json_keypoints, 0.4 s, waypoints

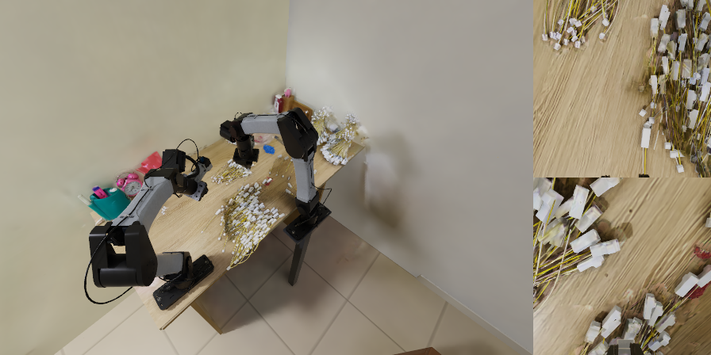R 312 -137 101, 8 -12 -99, -58 -82 5, 8. L 232 84 154, 31 -47 -83, -84 -54 0, 17. Camera -354 126 829, 59 -31 -75, -47 -88 0
{"right": {"points": [302.8, -122.6, 220.2, 320.2, -125.1, 100.6, 304.0, -148.1, 102.0]}, "left": {"points": [194.9, 140.5, 252.8, 216.5, 73.8, 153.6, 247.7, 94.1, 153.8]}}

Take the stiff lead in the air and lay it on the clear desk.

{"right": {"points": [320.4, -8.0, 232.7, 343.6, -11.1, 114.5, 331.2, -28.9, 114.5]}, "left": {"points": [194.3, 146.0, 245.0, 214.5, 82.0, 143.7, 245.6, 104.0, 143.2]}}
